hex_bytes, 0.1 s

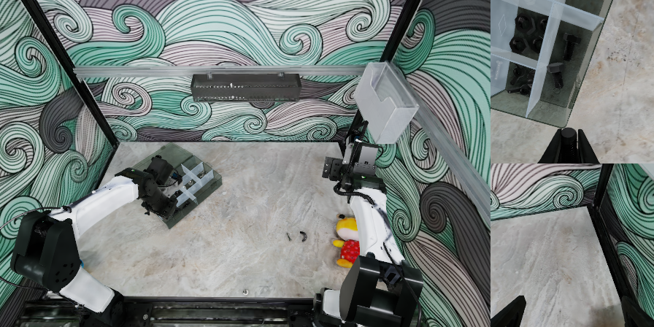R 320 621 506, 16 64 76, 98 0 -21, 92. L -279 758 420, 6 99 16, 91 1 -41, 15. Camera 866, -1 76 64, 100 1 0

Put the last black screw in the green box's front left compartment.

8008008008008008000007F47D68317EE81A83BFFF
